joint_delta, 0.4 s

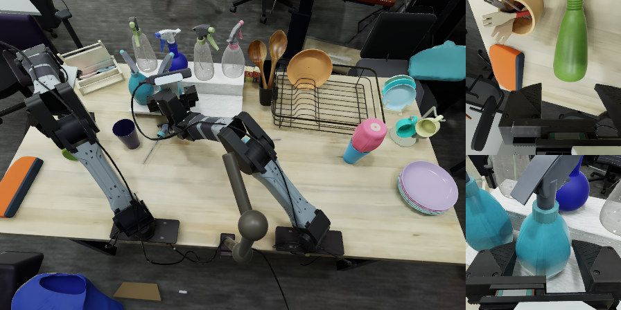R joints 54 147 110 16 33 8, 493 245 96, 90 31 -30, 34 -94 5, 92. L joints 39 128 119 -88 -20 29, 273 551 107, -31 19 -93, 12 -96 -23, 92. Camera -186 -20 849, 49 2 -87, 7 -100 1

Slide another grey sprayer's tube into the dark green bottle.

R523378396507536514501 L512514529464525453501
